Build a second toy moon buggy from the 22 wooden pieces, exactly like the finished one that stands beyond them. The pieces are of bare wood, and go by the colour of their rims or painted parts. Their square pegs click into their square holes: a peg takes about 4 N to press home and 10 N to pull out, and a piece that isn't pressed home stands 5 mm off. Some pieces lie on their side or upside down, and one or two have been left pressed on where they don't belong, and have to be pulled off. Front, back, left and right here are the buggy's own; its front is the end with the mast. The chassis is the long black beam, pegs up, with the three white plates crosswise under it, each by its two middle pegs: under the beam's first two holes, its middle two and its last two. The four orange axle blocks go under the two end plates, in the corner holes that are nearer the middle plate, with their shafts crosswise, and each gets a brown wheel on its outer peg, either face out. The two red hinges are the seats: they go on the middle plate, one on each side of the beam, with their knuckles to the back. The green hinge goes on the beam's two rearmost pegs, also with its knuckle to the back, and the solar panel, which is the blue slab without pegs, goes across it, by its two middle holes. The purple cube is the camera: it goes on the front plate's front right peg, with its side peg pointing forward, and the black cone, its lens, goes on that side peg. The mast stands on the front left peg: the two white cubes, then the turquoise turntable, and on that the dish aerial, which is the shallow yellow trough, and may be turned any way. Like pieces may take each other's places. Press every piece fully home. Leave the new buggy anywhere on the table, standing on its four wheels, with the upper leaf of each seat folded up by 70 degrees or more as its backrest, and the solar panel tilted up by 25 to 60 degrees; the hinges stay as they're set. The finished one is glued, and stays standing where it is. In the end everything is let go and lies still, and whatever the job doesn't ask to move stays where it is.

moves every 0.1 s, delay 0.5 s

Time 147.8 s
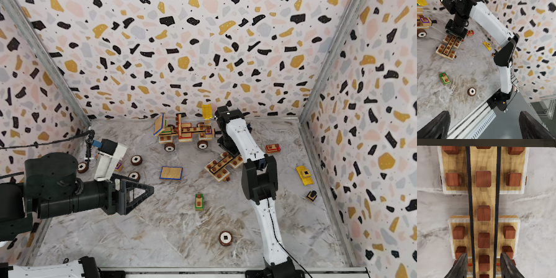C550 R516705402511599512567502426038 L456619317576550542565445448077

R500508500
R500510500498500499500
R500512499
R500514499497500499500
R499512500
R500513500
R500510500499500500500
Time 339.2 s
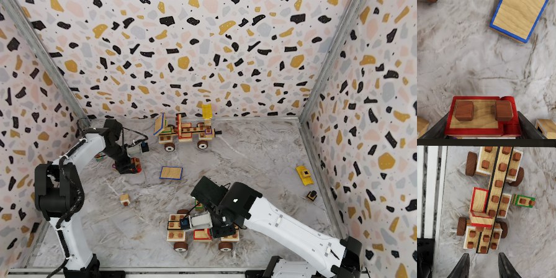C550 R496680316479597514480481596034 L418706389534593513531502405063

L603471486504523462490
L600471481502524462490
L590474481501523465490
L580477482500522468490
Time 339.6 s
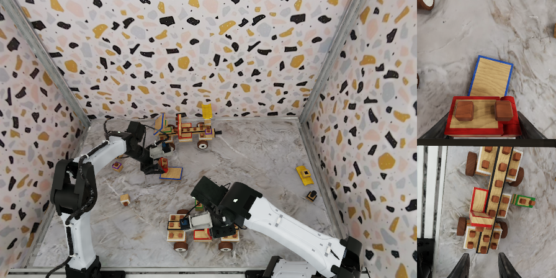C550 R496680316479597514480481596034 L448707387559580505513497401063

L565492495500517473490
L556506507501512478490
L542518515501508483490
L532523518502505487490
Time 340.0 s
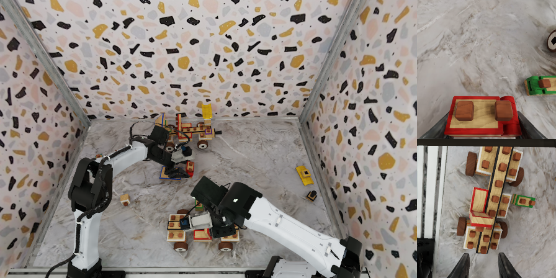C550 R496680316479597514480481596034 L477706380578561489491495401063

L523515513503505488490
L518506509504505489490
L514496505504504489490
L511497502503504491490
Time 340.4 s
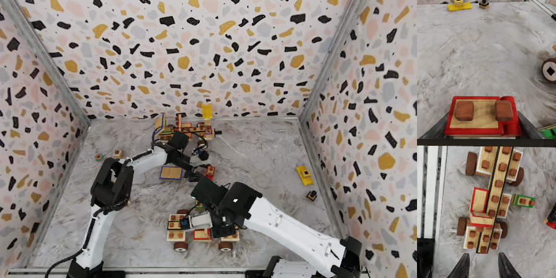C550 R496680316479597514480481596034 L494713379584549478478494403063

L509498499502504492490
L508500498502504493490
L507501498501504493490
L507501497501504493490
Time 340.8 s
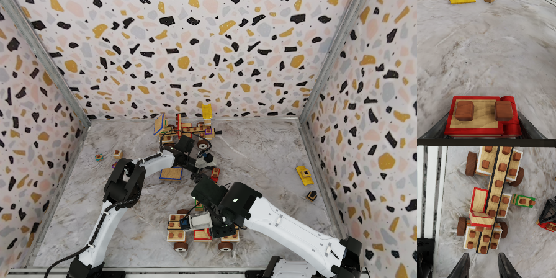C550 R496680316479597514480481596034 L497720383586547478478495403063

L507501497501503494490
L506501497500503494490
L506501497500503495490
L505501496500504495490
